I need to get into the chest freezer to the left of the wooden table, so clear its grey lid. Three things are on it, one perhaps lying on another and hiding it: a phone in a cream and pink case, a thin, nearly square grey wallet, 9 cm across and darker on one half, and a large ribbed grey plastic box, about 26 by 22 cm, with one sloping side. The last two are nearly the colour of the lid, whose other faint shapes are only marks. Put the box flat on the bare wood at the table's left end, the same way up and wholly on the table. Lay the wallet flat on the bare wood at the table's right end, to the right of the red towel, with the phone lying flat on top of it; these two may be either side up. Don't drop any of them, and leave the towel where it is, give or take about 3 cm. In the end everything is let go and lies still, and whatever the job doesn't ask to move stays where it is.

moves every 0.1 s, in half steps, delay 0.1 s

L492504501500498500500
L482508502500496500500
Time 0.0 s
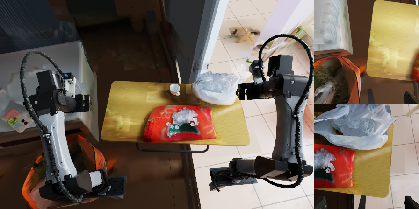C559 R593665365494587549600502508093 L419665351496586550600500507093

L463518506502492500500
L446524510502488502500
L432528516504486502500
L427528521508486503500
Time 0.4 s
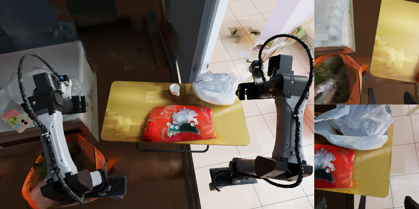C559 R593665365494587549600502508093 L413668351493587548599500514093

L433526522508490503500
L433528524508490501500
L430526526508490503500
L420530527508486503500
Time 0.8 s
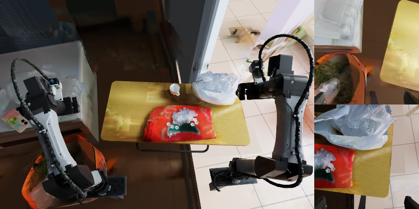C559 R593665365494587549600502508093 L401674352487587548597501524093

L443522523508492503500
L441522523508490503500
L435522524510490503500
L421528523508486503500
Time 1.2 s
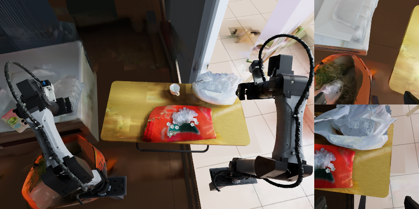C559 R593665365494587549600502508093 L391679354483586548595501532093

L437524521506490503500
L437524523508490503500
L433524522508488503500
L417532520508482503500
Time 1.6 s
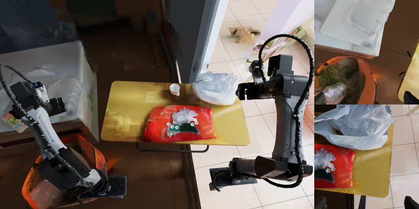C559 R593665365494587549600502508093 L381683356478585547592502539093

L435528518506486503500
L435526518506486503500
L429524518508482503500
L411530517507478505500
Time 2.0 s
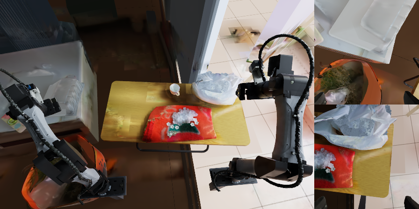C559 R593665365494587549600502508093 L371689357475585546589502546093

L428522513505482505500
L428520515505482505500
L421516517507480507500
L405520519509476507500
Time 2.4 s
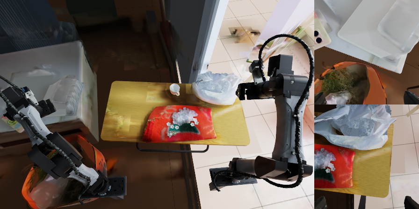C559 R593665365494587549600502508093 L361695359472585544585501553093

L422512515507480507500
L419508516507480507500
L415504518509478509500
L401510520509476509500
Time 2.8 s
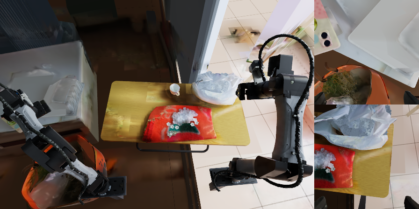C559 R593665365494587549600502508093 L351701360468585542580501560093

L422512513507480507500
L422516511505480507500
L418514512507478507500
L403516516507476509500
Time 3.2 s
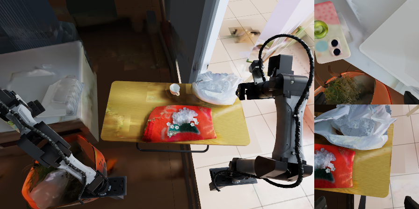C559 R593665365494587549600502508093 L340705362463584540574500567093

L420512510507480509500
L420516508505478507500
L418516510505478507500
L402518514507476509500
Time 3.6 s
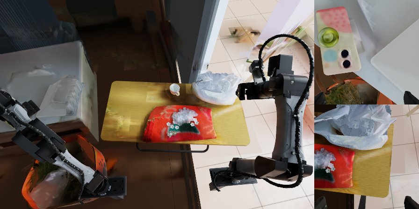C559 R593665365494587549600502508093 L330710364459583537568501573093

L425518507505480507500
L429520503503480504500
L431514506503480504500
L429512507505480507500
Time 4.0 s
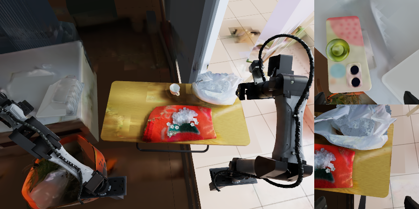C559 R593665365494587549600502508093 L319714366454582535561500579093

L446516499502484502500
L456518495500484502500
L458514497502486502500
L462512497502488502500
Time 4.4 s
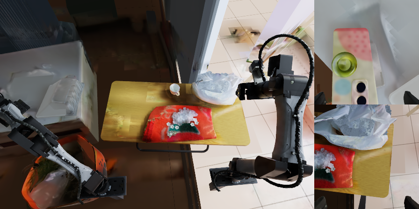C559 R593665365494587549600502508093 L312716367451581533556500583093

L464512496500488500500
L466512494500490500500
L475510493500490500500
L479512491498492500500
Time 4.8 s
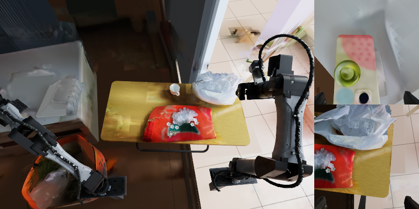C559 R593665365494587549600502508093 L307717368449580532554500584093

L479514493498492500500
L474514495500490500500
L479514493498492500500
L483512492498492500500
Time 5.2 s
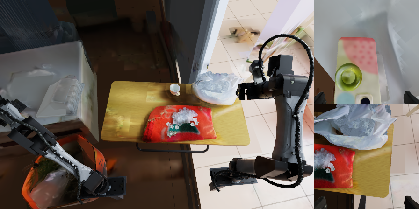C559 R593665365494587549600502508093 L306718369449580532552500585093

L485508490498494500500
L487506490500494500500
L489506493
L489508493
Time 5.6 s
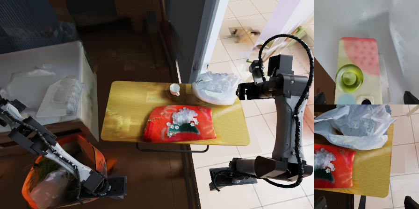C559 R593665365494587549600502508093 L305719368448580531552500586093

L491506495
L493504495
L496500498
hold
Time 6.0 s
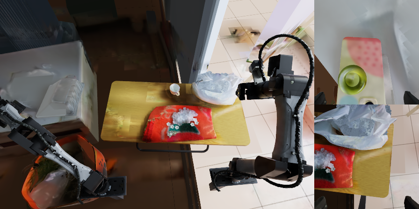C559 R593665365494587549600502508093 L304720367448580530550500587093

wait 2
L492512501
L486526502
L482536502
L480540502
L485530504
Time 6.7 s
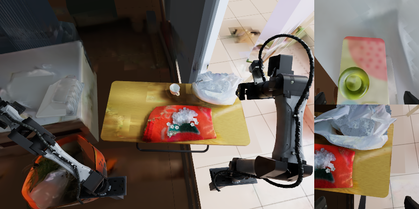C559 R593665365494587549600502508093 L302724367448581529549500587093

L487518506
L491514509
L491516509502504504500
L495520507
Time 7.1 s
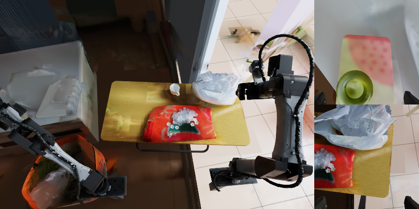C559 R593665365494587549600502508093 L301727367448580529549500587093

L498528504
L500530504
L500526504
L500528504
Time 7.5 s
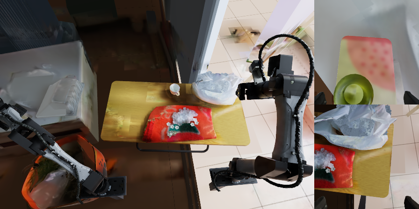C559 R593665365494587549600502508093 L300729368447580529549500587093

L502534502
L504536500
L506532499
L506526501
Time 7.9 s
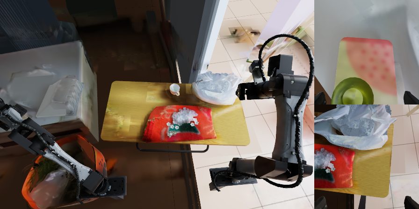C559 R593665365494587549600502508093 L299730368447580529549500587093

L504520500
L504520500
L506520501
L506520501
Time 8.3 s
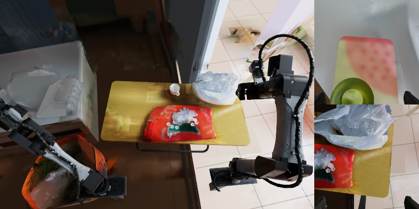C559 R593665365494587549600502508093 L299731368447580529549500587093

L504514500
L502506502
hold
hold
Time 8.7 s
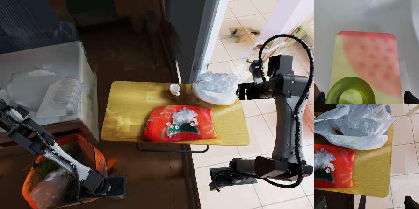C559 R593665365494587549600502508093 L300734368448580529549501587093

hold
hold
hold
hold
hold
hold
hold
L500496500
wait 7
L500496500502500500466
L500496500502500500466
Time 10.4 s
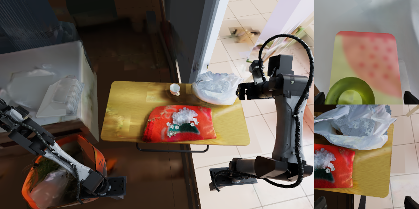C559 R593665365494587549600502508093 L300734368448580529550501587088

L500498500500500500477
L500496500500500500477
L500496500500498500477
L500492500
L500490500
L500482500
L500474500
L500462500
L500450500
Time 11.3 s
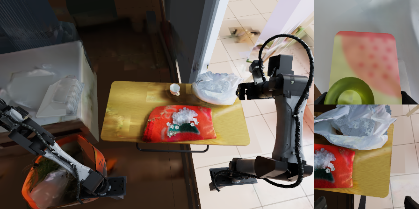C559 R593665365494587549600502508093 L300734368449581529550501587083

L496436502
L491422505503500506490
L502406504505500509490
L518400500507500509490
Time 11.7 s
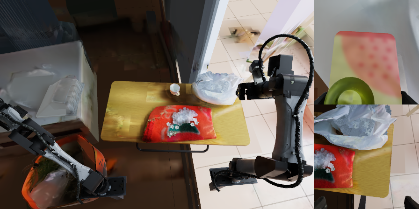C559 R593665365494587549600502508093 L301730367451583527550501587083

L545398497507500509490
L565386498509502511490
L558378505510502515490
L556384517514504520490
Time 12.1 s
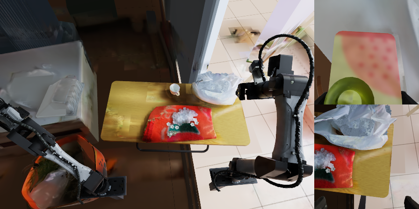C559 R593665365494587549600502508093 L310727362456586525550501586083

L560398521514506520490
L571416515512506518490
L544424515512504518490
L542420517514502518490
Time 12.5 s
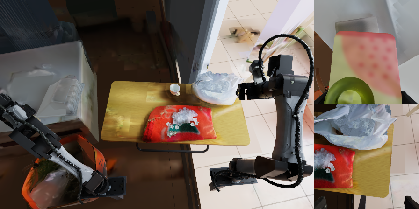C559 R593665365494587549600502508093 L324720362457586527554501584083

L544418517514502520490
L563420512512504518490
L547422514512502518490
L544420515514502520490
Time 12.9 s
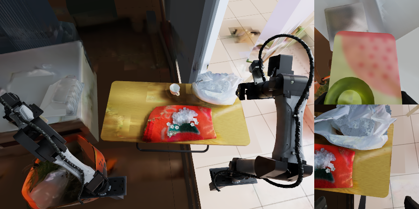C559 R593665365494587549600502508093 L335717362458586529558500582083

L547426512512500518490
L564434506510500515490
L547436510510500515490
L551438510510500515490
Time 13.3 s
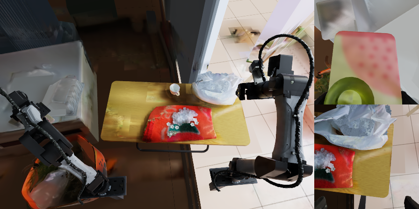C559 R593665365494587549600502508093 L346713362458585532560500580083

L554444507510498515490
L568448502508496513490
L549448508510496513490
L549448510510496513490
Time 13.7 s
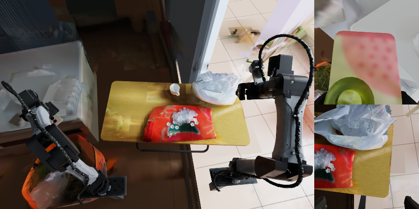C559 R593665365494587549600502508093 L357711362458584533563500578083

L554456505510494513490
L569464498508494513490
L552462504508494513490
L550462506510492513490
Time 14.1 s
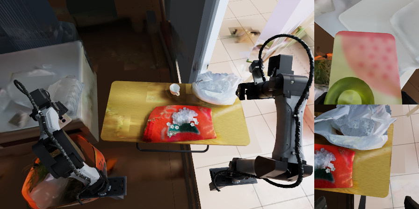C559 R593665365494587549600502508093 L369710362458584534564501577083

L552466504511490511490
L566474500509490511490
L550470504509492511490
L548474504509490511490
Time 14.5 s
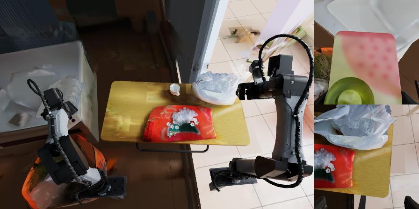C559 R593665365494587549600502508093 L381710363458584535565501576083

L550480502509486511490
L565488498507486511490
L550482502509488509490
L546482500509486509490
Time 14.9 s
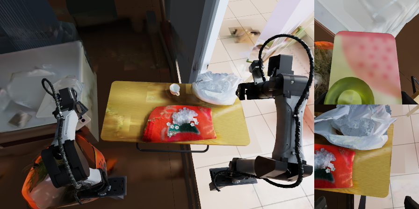C559 R593665365494587549600502508093 L393711364458583535566501575083

L546486500509482511490
L561492499509482511490
L546490500509486509490
L541492497509482509490
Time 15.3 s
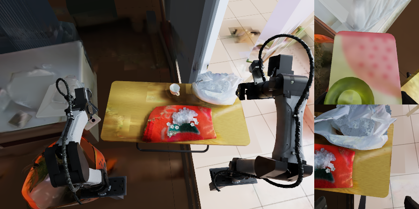C559 R593665365494587549600502508093 L404714365457583535565501576083

L543492497509480511490
L559498499507482511490
L546500500505486511490
L541508497503482510490
